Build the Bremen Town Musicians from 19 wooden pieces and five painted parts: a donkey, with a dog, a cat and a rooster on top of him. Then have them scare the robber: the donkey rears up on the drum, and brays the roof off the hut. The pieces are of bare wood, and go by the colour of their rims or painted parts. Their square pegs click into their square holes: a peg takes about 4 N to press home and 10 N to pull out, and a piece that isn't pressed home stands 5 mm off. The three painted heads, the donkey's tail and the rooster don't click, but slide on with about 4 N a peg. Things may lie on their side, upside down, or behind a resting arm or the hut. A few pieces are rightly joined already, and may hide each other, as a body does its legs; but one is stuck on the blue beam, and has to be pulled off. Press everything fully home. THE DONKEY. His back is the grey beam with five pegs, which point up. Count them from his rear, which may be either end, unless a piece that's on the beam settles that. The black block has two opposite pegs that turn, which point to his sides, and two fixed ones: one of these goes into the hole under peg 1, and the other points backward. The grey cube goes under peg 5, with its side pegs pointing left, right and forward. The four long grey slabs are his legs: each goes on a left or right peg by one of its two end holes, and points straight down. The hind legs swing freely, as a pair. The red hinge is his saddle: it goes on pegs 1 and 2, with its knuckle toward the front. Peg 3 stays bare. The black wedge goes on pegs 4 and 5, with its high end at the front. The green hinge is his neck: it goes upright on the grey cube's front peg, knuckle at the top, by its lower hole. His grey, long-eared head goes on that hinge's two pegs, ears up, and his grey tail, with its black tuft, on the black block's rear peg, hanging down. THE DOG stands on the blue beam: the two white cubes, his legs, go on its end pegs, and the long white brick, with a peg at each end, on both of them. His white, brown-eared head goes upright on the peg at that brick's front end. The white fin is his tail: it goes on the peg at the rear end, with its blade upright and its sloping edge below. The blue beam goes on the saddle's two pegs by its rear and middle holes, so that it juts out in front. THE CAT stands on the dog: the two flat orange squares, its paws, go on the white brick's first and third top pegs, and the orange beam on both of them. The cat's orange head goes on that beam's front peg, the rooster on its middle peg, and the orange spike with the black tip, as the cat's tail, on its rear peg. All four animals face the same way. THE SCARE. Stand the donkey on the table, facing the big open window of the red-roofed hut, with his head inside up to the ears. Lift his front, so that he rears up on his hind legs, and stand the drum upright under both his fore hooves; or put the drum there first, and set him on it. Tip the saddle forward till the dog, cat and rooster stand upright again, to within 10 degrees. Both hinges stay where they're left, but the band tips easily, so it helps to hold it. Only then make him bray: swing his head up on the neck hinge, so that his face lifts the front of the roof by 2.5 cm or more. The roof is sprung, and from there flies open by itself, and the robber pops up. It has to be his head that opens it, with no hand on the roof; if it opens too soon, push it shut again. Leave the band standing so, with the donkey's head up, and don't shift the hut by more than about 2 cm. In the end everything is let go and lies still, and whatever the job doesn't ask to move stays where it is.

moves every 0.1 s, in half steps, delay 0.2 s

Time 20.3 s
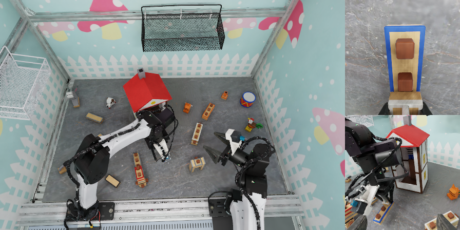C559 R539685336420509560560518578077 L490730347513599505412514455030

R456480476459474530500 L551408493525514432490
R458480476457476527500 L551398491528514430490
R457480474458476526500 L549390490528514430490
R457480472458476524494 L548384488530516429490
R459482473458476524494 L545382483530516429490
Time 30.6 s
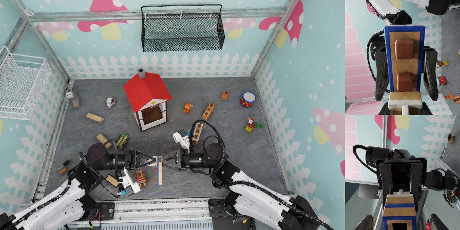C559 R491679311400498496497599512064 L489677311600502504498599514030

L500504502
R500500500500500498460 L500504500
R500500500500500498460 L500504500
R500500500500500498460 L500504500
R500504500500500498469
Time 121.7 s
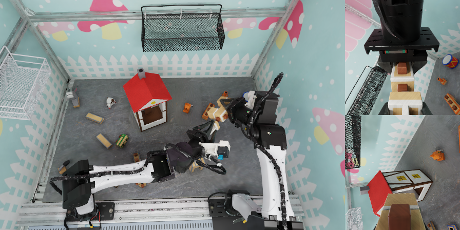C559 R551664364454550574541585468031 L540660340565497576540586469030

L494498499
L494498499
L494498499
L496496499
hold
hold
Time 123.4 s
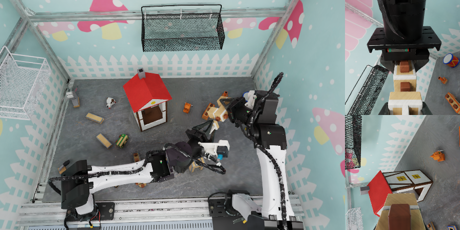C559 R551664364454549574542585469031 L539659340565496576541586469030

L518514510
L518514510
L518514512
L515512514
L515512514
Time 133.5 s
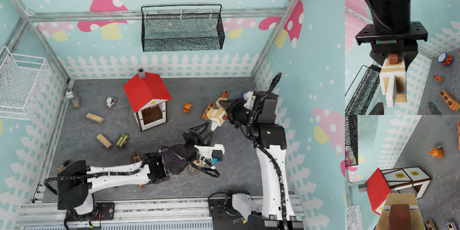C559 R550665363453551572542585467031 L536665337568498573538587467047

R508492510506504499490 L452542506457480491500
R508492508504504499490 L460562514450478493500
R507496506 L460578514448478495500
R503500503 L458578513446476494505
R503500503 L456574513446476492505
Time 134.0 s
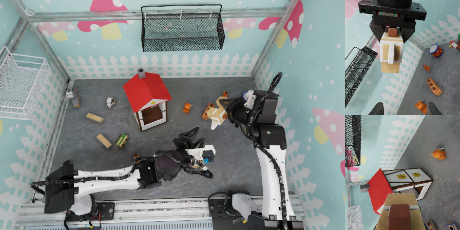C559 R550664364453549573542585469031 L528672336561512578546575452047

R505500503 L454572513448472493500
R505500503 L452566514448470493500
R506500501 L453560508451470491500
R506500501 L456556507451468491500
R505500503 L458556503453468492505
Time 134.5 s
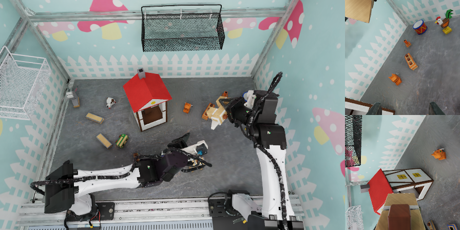C559 R550664364453549573542586470031 L521689337551537578555555438051

R504500501 L459558499453468492505
R504500501 L460566493452468494500
R506500501 L461572491451468498500
R504500501 L462574488451468499500
R504500501 L460574485451466501500
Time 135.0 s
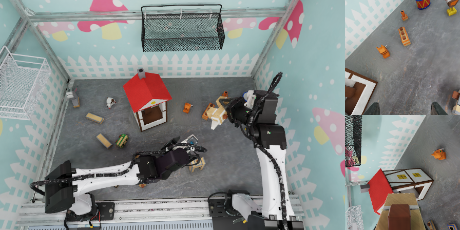C559 R550664364453549573542586470031 L514698337541553574569534437056

R504500501 L457572480452464502500
R506500501 L456568476452464504500
R506500501 L455566474454464504505
R506500501 L453562471456462507505
R504500501 L453560469456462507500
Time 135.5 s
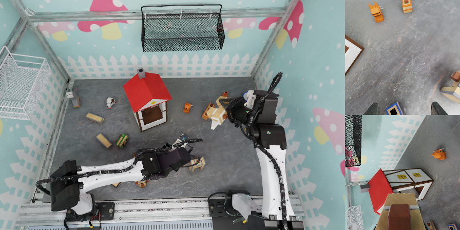C559 R550664364453549573542586470031 L508710334529573562582514445057

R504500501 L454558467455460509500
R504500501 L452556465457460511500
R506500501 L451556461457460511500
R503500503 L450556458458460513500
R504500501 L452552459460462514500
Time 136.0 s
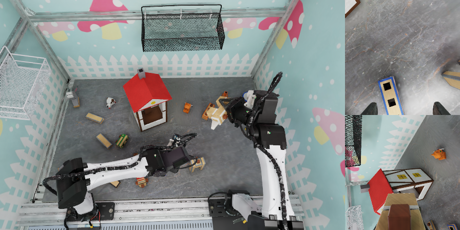C559 R550664364453549573542586470031 L501721328516588545594500466060

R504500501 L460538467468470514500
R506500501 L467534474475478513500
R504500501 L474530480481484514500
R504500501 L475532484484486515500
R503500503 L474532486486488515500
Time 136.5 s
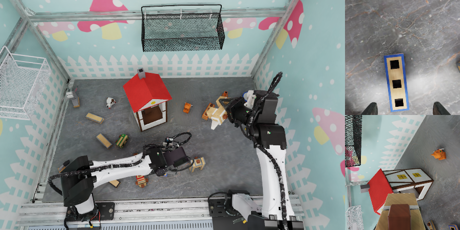C559 R550664364453549573542586470031 L497728324509595531598496483060

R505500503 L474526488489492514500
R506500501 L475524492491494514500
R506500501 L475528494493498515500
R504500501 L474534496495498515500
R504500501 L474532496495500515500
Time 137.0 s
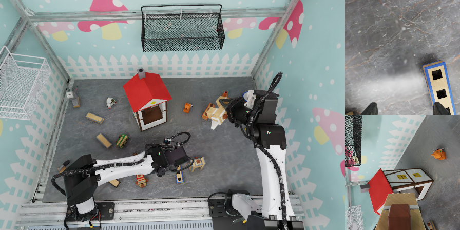C559 R550664364453549573542586470031 L496731322508596526599495489060

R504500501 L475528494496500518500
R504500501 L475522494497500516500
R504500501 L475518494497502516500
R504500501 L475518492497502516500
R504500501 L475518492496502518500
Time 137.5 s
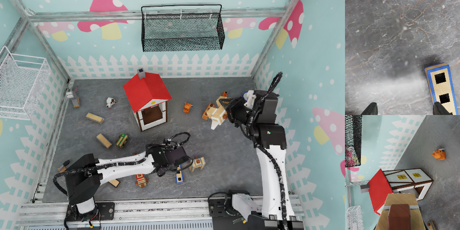C559 R550664364453549573542585470031 L496732323508596526599495490060

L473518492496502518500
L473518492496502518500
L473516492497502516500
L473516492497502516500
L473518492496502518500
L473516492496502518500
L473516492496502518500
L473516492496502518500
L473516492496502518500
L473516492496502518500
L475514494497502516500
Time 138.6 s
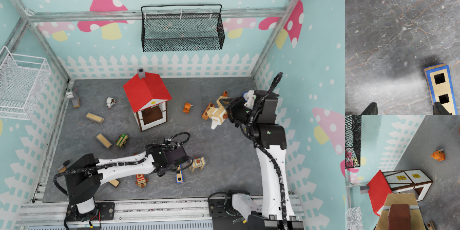C559 R550664364454549574542585469031 L496733323507596525599495490060

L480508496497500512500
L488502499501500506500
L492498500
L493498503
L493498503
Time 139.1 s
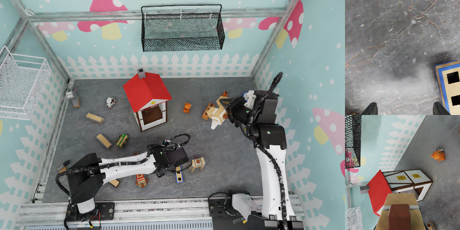C559 R550664364454549574542585469031 L494735322503597523599500490060

L493498503
L494498501
L493498503
L495498503
L495498503
L495498503
L508490500502496500500
L519480498502492500500
L541468491502482498496
L557460482502476498500
L558464470500472500489
L546474467500472502491
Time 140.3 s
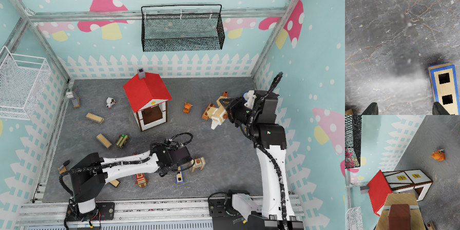C559 R550664364454549574542585469031 L498732322502597523600499495058

L529482470501472504500
L517486477501474506500
L512496484501480504500
L508504492501484504500
L505510495503488503500
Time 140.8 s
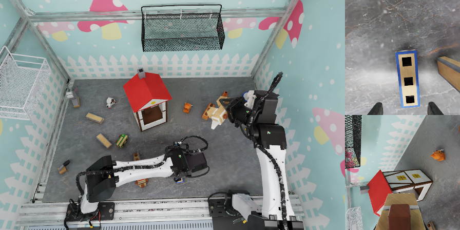C559 R550664364454549574542585469031 L509728316501597523600497508049

L507512497503490503500
L509506498504494501500
L508506500504496499500
L507508504
L507508504
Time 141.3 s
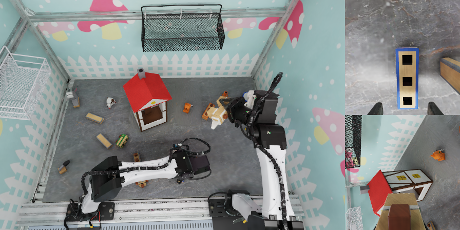C559 R550664364454549574542585469031 L510731315497597522599499515049

L503508503
L500508502
L496508501
L496508499
L494510499
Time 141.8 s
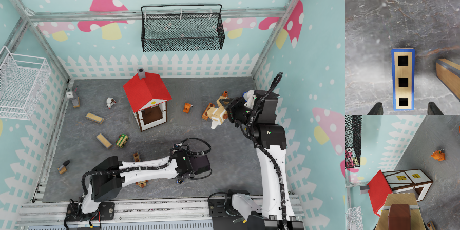C559 R550664364454549574542585469031 L511731316499597523599497515049

L494508501
L494508499
L494508501
L494508499
L494508499
L494508499
L494508499
L494508499
L494508499
L494508499
L494508499
L496506499
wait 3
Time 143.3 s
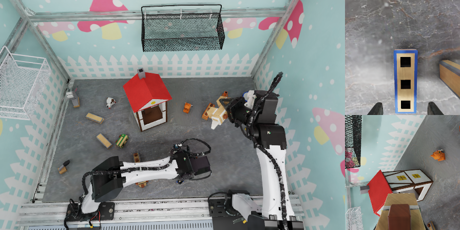C559 R550664364454549574542585469031 L510732316498597524599499516049

L502514500
L503530503500504502500
L503538507
L501538513500502502500
L503524513
L503516513
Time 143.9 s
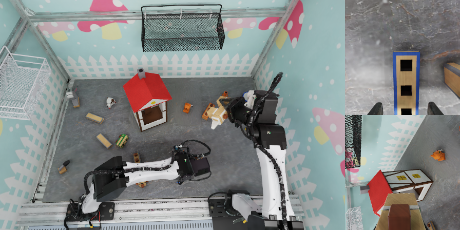C559 R550664364454549574542585469031 L510736316496597524599500516049

L501514513
L499516512
L499516512
L501516513
L502510509
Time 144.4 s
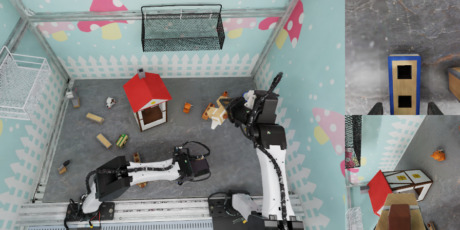C559 R550664364454549574542585469031 L511741316497597524599500515049

L503506503
hold
hold
L499500504
L497500503
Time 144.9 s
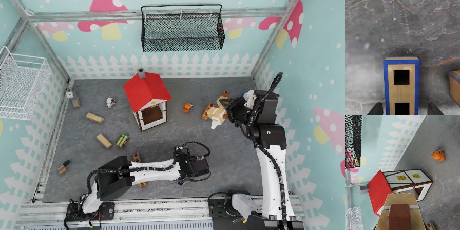C559 R550664364454549574542585469031 L511742317497597524599499515049

hold
L498500502500500500460
L500500502500500500460
L500500502500500500471
L500498502500500500470
L500498502500500500470
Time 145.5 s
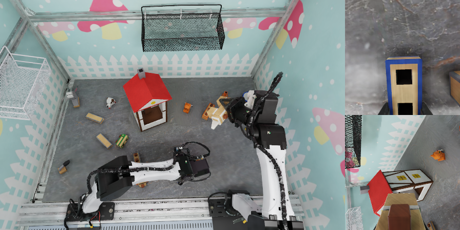C559 R550664364454549574542585469031 L511742317497597524599499515030

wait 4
L500488502
L500480502
L500460502
L502442502
R484506497503496505490 L500420518498498483490
R471510492505492507490 L495406532494496470490
R473512494505492507490 L492418527494498472490
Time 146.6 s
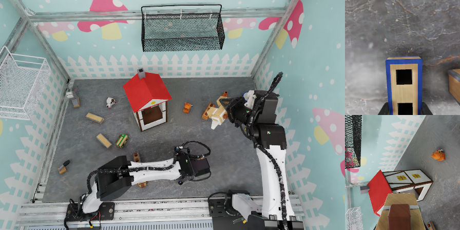C559 R550664364454549574542585469031 L511740317496597524599500515031

R459518493506488510490 L494416527492498461490
R448522495507484514490 L498426520492500453490
R435528490509480516490 L496430520489502446490
R433524487511478517490 L501418525493502439490
R433516487515478518490 L508408528496502434490
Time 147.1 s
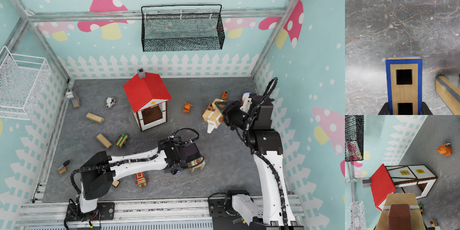C559 R545666361448545573539588474031 L506730324510597521597486521031

R433512487515478518490 L511408523499504430490
R434512485514478519490 L513408517501506431490
R434512485514478519490 L513406517503506429490
R434512482514478519490 L511400515508508428490
R435510480514478519490 L510396512510508426490
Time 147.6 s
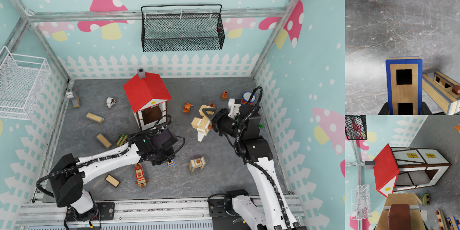C559 R532671357435535567534593484031 L500720330537591519587458527031

R436508476514476519490 L504390509514510427490
R436508474514476519490 L503386507516510426490
R437508470514476519490 L499384504520512427490
R435508467514476521490 L496382499522512427490
R436506464512474521490 L492378492526514428490
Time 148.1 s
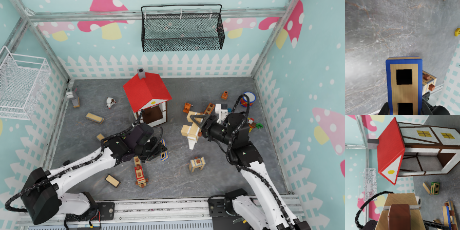C559 R519676352422524557525597494031 L492710333566571523565430529031

R437506460511474523490 L487376487528516426490
R436506455509472523490 L482374480530518427490
R435510451507472524490 L477374474534518428490
R439512450503472523490 L477378466535520434490
R449512454502474521490 L480384461538522441490
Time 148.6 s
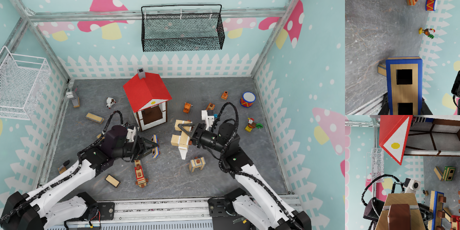C559 R508678344412513545515599501031 L485701333583547529541412524031

R457508462502478519490 L486392462536522448490
R471504473503486515490 L495408466531520460490
R475504476502488511490 L505418466530520466490
R478508477500490508490 L511424468529518470490
R478512477498490508490 L511430468528516473490
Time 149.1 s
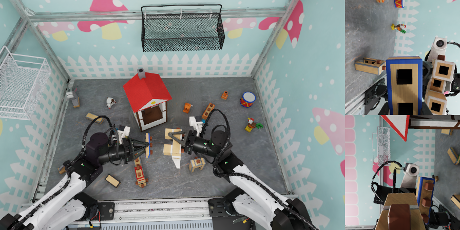C559 R499680337405503532504600502031 L480692330593522531519403514031

R482520480497490505490 L511432470528514475490
R487520485497492503490 L508432473526512477490
R492516490497494503490 L514438474523512480490
R493516492 L520444476522512482490
R493516492 L523448478522512484490
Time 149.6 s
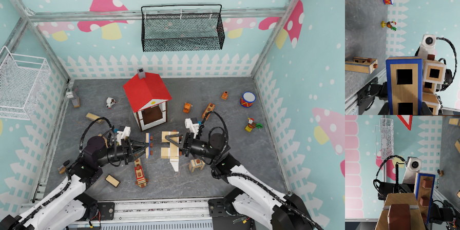C559 R497679334404499527500600502031 L480689329594514530512401510031

R495520495 L518452485519508486490
R495520495 L510454490519504488490
R495520495 L504452491519504488490
R495522495 L504452491519504486490
R495522495 L503452488519506486490
